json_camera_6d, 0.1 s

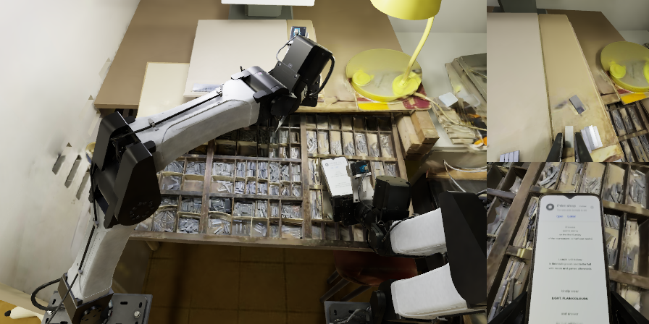R 268 91 808, -13 -23 96, 98 -16 9, 77. L 124 -180 706, 27 -37 89, 96 14 -23, 14. Camera 736, 1 -58 -82
{"right": {"position": [0.268, 0.091, 0.808], "rotation": [-0.136, -0.960, -0.245, 0.982, -0.164, 0.094], "gripper": 0.077}, "left": {"position": [0.124, -0.180, 0.706], "rotation": [0.040, -0.919, -0.392, 0.962, 0.141, -0.234], "gripper": 0.014}}

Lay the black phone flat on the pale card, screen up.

{"right": {"position": [0.265, 0.072, 0.771], "rotation": [-0.163, -0.957, -0.239, 0.977, -0.191, 0.099], "gripper": 0.066}, "left": {"position": [0.109, -0.184, 0.673], "rotation": [0.047, -0.920, -0.390, 0.961, 0.148, -0.234], "gripper": 0.013}}
